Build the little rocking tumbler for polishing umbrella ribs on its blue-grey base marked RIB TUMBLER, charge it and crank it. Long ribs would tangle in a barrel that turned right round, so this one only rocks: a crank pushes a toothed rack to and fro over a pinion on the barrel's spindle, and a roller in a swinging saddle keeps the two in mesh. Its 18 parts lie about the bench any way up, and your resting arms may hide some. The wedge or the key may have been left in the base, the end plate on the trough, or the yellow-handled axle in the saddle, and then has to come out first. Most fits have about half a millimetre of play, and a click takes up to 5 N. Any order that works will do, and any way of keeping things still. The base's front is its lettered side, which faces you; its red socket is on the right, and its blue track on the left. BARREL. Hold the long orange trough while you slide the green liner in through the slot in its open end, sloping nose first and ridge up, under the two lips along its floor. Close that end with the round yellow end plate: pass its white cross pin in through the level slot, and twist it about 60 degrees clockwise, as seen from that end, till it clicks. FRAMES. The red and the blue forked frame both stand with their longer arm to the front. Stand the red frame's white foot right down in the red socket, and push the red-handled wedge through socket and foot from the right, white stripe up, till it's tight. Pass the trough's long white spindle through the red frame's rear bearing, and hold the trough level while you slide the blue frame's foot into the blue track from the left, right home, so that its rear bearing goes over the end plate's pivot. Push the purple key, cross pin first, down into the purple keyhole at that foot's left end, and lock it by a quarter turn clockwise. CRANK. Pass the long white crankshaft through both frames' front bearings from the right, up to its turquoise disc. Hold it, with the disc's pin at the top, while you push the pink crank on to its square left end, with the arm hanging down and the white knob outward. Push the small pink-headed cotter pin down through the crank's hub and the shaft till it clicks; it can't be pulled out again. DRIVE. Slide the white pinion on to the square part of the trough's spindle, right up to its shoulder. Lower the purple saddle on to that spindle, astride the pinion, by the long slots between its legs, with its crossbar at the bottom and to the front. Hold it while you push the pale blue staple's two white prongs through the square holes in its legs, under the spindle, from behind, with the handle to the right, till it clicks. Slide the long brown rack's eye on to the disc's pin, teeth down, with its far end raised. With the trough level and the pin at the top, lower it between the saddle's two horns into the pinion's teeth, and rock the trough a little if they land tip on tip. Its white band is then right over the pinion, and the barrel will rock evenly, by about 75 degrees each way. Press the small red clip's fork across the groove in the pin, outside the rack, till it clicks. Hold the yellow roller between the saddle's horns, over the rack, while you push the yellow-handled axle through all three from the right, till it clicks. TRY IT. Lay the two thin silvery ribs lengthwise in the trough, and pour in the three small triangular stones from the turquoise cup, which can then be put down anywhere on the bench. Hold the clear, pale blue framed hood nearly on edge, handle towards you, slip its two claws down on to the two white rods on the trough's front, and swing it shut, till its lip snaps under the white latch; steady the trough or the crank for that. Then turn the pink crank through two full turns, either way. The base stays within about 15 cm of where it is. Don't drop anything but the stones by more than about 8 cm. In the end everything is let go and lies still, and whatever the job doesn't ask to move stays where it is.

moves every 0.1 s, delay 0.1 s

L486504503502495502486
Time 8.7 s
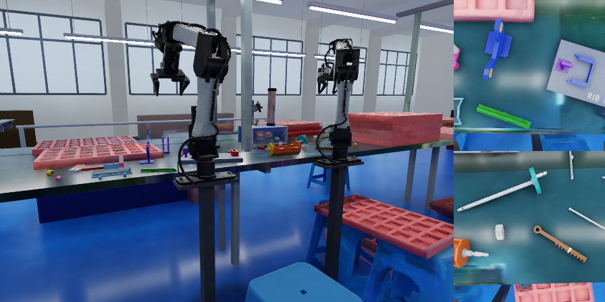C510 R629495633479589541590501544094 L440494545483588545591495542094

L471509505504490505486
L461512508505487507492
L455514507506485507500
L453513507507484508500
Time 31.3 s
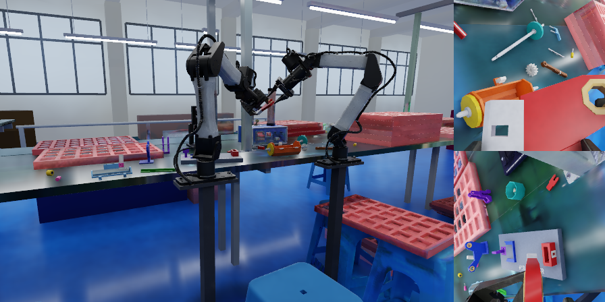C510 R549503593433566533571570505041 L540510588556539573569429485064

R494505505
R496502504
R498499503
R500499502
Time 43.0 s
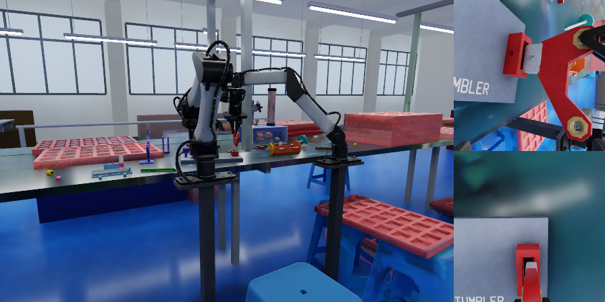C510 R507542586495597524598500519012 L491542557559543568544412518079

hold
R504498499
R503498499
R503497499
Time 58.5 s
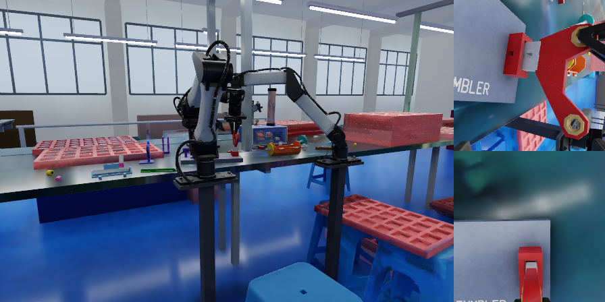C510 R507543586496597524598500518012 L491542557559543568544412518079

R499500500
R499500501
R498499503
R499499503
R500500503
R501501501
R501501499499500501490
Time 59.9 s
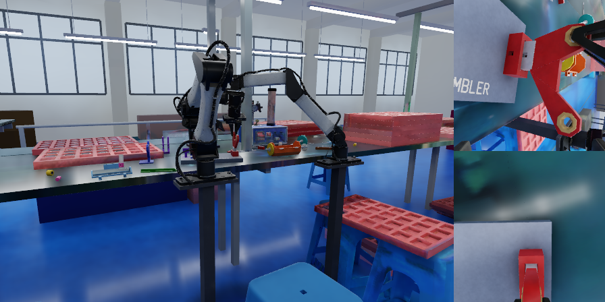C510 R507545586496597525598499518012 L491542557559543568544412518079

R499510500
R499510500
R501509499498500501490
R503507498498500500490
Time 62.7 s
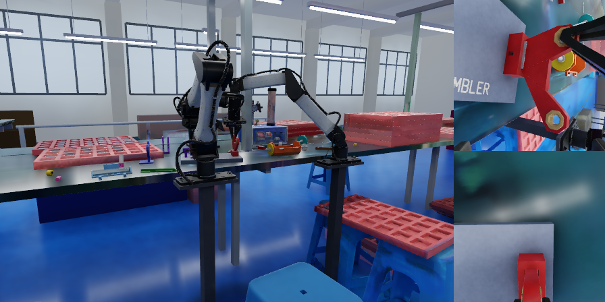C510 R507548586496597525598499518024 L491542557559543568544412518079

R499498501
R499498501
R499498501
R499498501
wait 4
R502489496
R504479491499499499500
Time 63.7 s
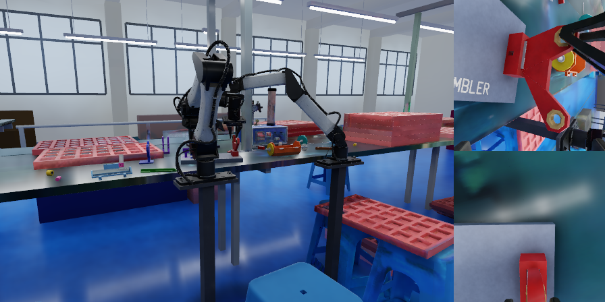C510 R506547586496597525598500518024 L491542557559543568544412518079

R508474494498497501500
R512476497498496503500
R528482501496493503500
R537478503495490506500
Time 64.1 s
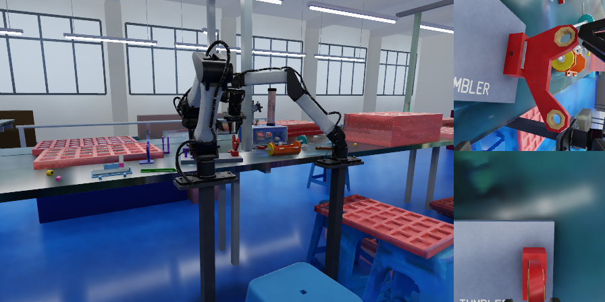C510 R510543585496597525598498522024 L491542557559543568544412518079

R536477512495488512500
R529479520496487516500
R516488518497487515500
R512496518498485515500
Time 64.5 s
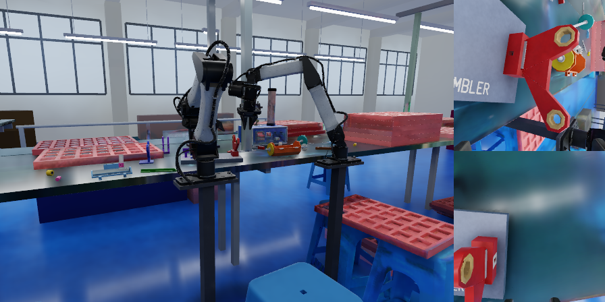C510 R526537591490597521596504529024 L491542557559543568544412518079

R512501519499484516500
R517501521499483516500
R517497525502483518500
R514495526505482520500
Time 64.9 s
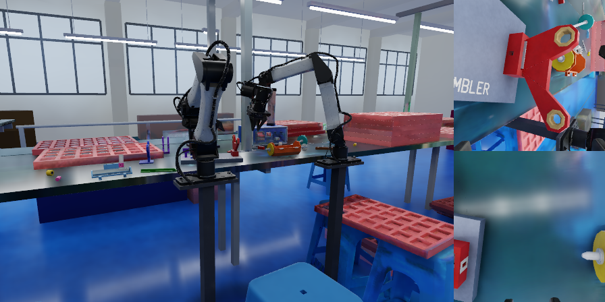C510 R536540598481597517592511539024 L491542557559543568544412518079

R515498525506481520500
R505496517506484517500
R504496518508484517500
R505497520511482517500
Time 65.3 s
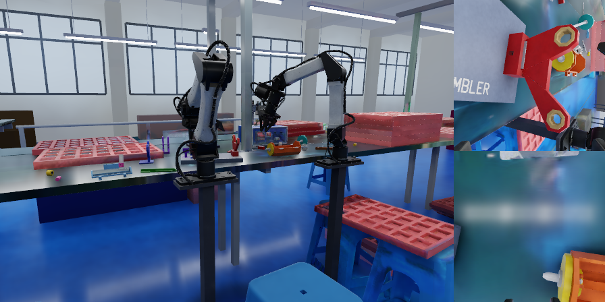C510 R544542606471594518586517549024 L491542557559543568544412518079

R512499521511482517500
R516497527515483517500
R514495528518481517500
R507493524517482516500
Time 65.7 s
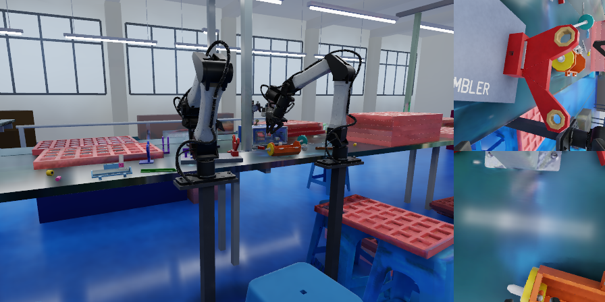C510 R555546613463590522579518559024 L491542557559543568544412518079

R507491527520481516500
R508490530523481516500
R505489523521484514500
R502487528523485512500
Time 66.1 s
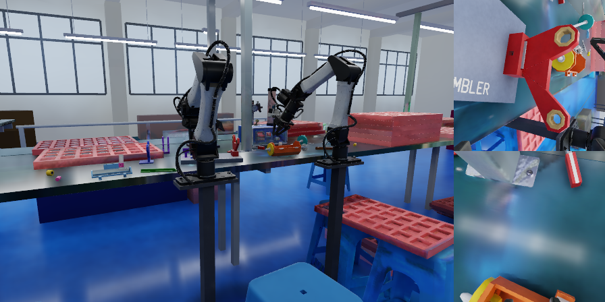C510 R563549621455585528572515568024 L491542557559543568544412518079

R499485534525484512500
R498486532523486511500
R493496535519490509500
R483506533515490508500
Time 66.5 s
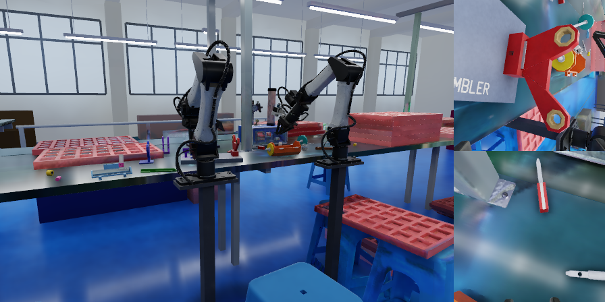C510 R566548631449577539566505575024 L491542557559543568544412518079

R481512532512492507500
R485503527511494507500
R482495522511495509500
R479492519510496509500
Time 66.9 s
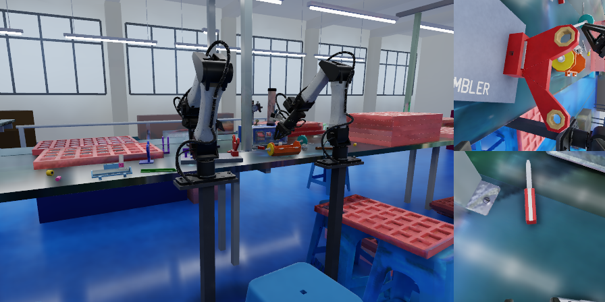C510 R564556637449577539563503577024 L491542557559543568544412518079

R478495518508496509500
R478496515507497508500
R480491515507497508500
R480488513507497508500
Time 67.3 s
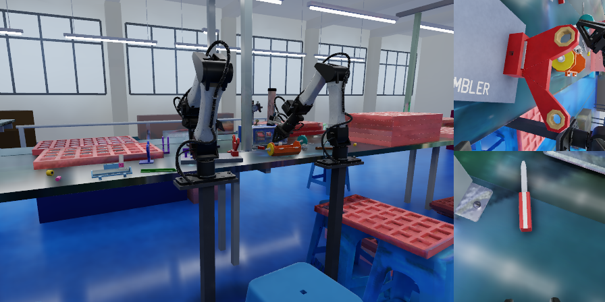C510 R563561639449577538563503578024 L491542557559543568544412518079

R481488512507497508500
R481490511506497508500
R482493510505497507500
R481493510505497507500
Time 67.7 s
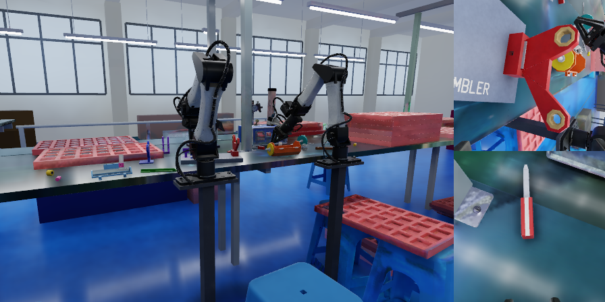C510 R561562640449577538562503578024 L491542557559543568544412518079

R483490509506498508500
R484487509506498508500
R486486509506498508500
R487486508506498508500
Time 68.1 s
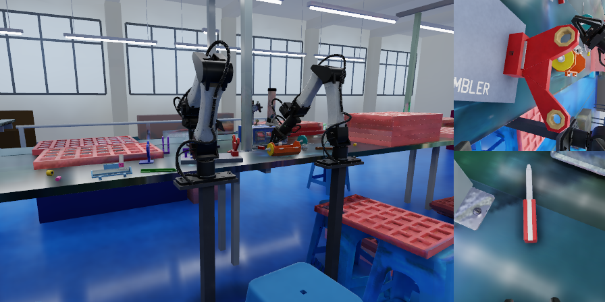C510 R560563640448577538562503579024 L491542557559543568544412518079

R487487508506498508500
R487487508505498508500
R488489506504498507500
R490491504503498506500
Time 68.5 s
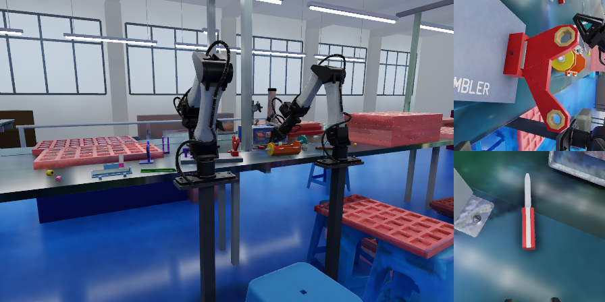C510 R559562642446574540561503579024 L491542557559543568544412518079

R492492503503499504500
R495494502502499503500
R498497500
hold
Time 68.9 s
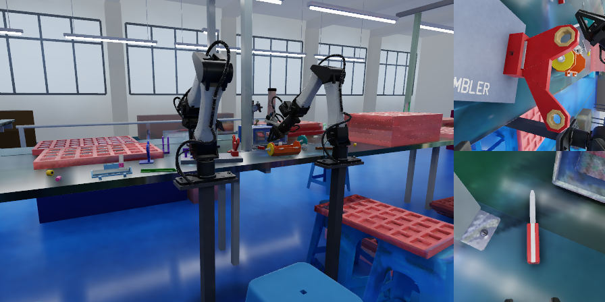C510 R556559643442571541560503580024 L491542557559543568544412518079

hold
R502501499
R502501499
R502501499
R502501500
R502501499
R502501499
hold
R501501499
R501501499
hold
R502501499
R501501499
R495507506501501498516
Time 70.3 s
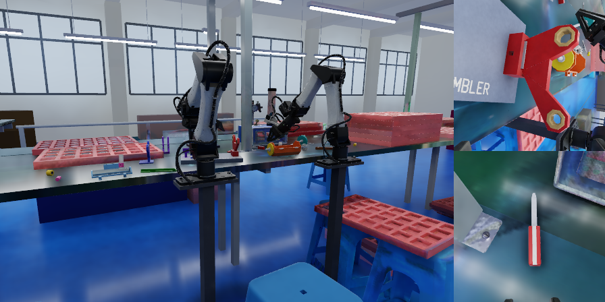C510 R556559643442571541560503580024 L491542557559543568544412518079

R490514513503501497516
R485520518503501497508
R482519521504501497500
R484509521505502499500
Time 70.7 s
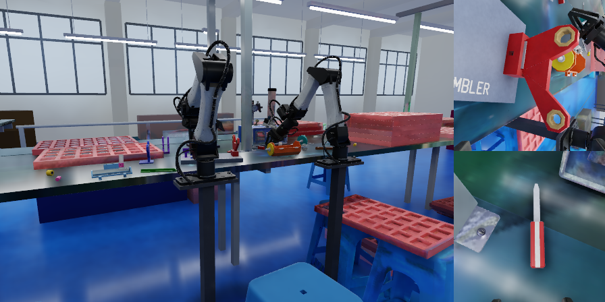C510 R554567643445574538559503580039 L491542557559543568544412518079

R486503521506502500500
R487502519505502501500
R488504518504502501500
R490504515503502500500
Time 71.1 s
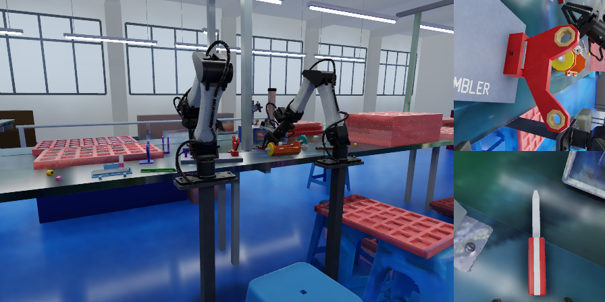C510 R550569646445573540560501580039 L491542557559543568544412518079

R491503513503501500500
R491502513503501500500
R491502512503501500500
R491503512503501500500
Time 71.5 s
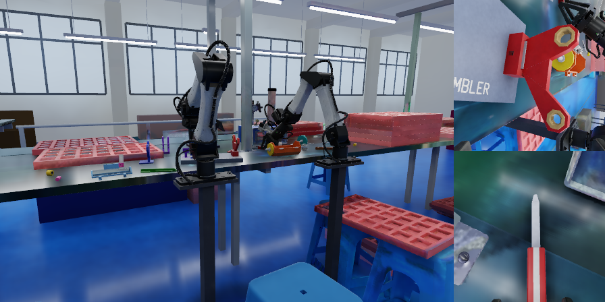C510 R549571648445574539559501580039 L491542557559543568544412518079

R492503511503501500500
R493502511503501500500
R495502510503501500500
R496501508
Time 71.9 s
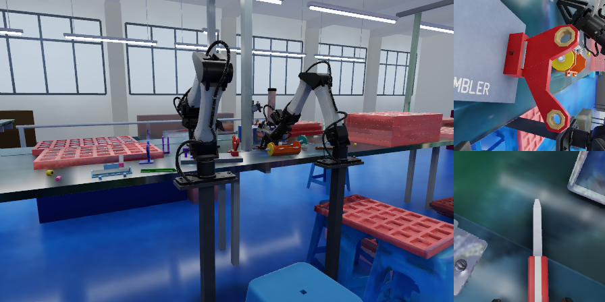C510 R548572648445573539559501581039 L491542557559543568544412518079

R496502508
R496502507
R496501507
R497501506
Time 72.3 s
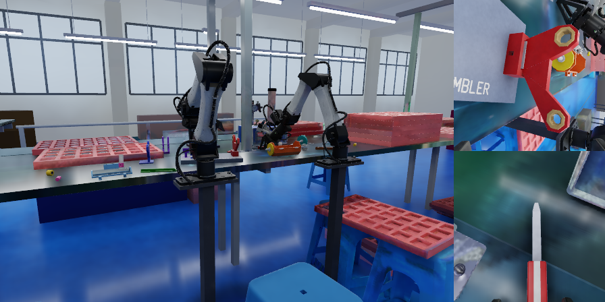C510 R547572649444573540559500581039 L491542557559543568544412518079

R499501504
R500501502
hold
R501501500500501500460
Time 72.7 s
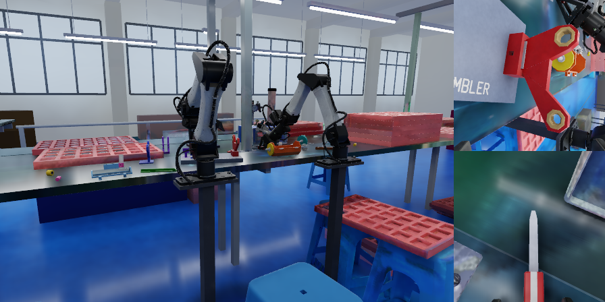C510 R546572650445572541559499580039 L491542557559543568544412518079

R501501500499501500460
R501502500499500500483
R501501499499500500489
R501501499499500500489
